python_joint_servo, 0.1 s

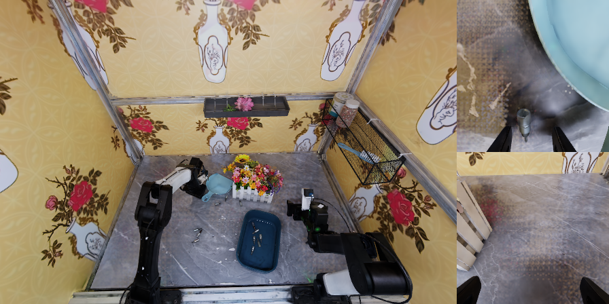R joints -1 84 14 43 -2 2, 350 -307 83, 90 1 -43, 0 -100 -3, 93. L joints -15 132 100 -51 2 11, 449 181 14, 11 -6 -99, -44 -90 0, 38. Camera -104 13 892, 70 0 -71, -2 -100 -2
right.servo_j([-0.011, 1.461, 0.249, 0.755, -0.030, 0.033])
right.gripper.move(0.093)
left.servo_j([-0.262, 2.299, 1.743, -0.894, 0.029, 0.195])
left.gripper.move(0.038)

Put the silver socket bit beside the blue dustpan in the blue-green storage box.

left.servo_j([-0.258, 2.295, 1.721, -0.829, 0.037, 0.209])
